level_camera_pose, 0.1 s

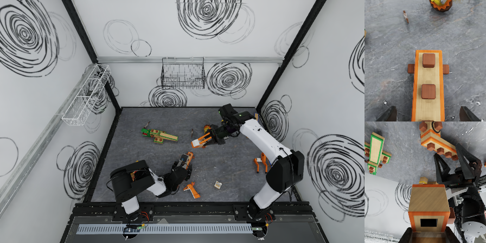R 123 667 417, -70 71 -6, 30 22 -93, 31. L 27 849 373, 38 44 81, 91 0 -42, 64. Camera 886, 0 77 64, 100 -1 0
R531667354430571494530522407031 L507712343538544581591500458064

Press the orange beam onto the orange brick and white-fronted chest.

R531667354430571494530522407019 L507713343539545581590500456064
